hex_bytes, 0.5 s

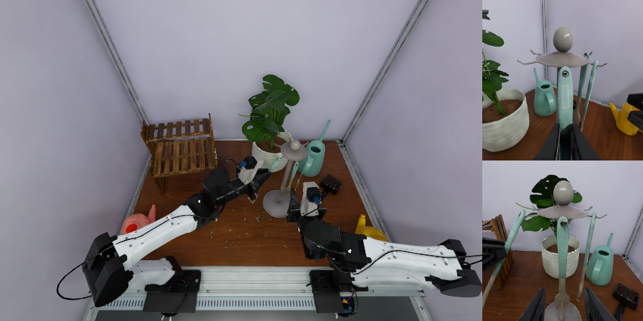R 180 544 317, -4 4 100, 100 -2 4, 38. L 83 536 379, 86 4 51, 51 -3 -86, 13. Camera 883, 0 78 63, 100 0 0

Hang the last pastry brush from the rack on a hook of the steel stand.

80080080080080080093B79C7FC8927F896D816FFF
